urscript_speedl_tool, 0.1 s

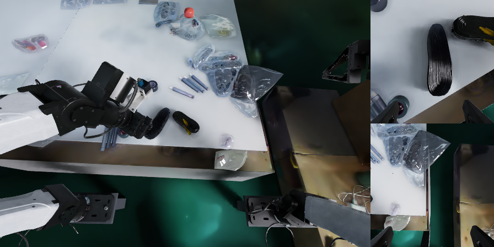R 351 233 231, 0 88 47, 100 1 -1, 95. L -140 443 225, 23 91 34, 83 0 -55, 77. Camera 548, 1 90 44, 100 -2 0

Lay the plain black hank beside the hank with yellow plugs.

speedl(in_tool([0.000, 0.000, 0.000, 0.00, 0.00, 0.00]), a=5) # right
rq_move(0) # right
speedl(in_tool([-0.005, 0.006, 0.028, -0.01, -0.02, 0.07]), a=5) # left
rq_move(49) # left
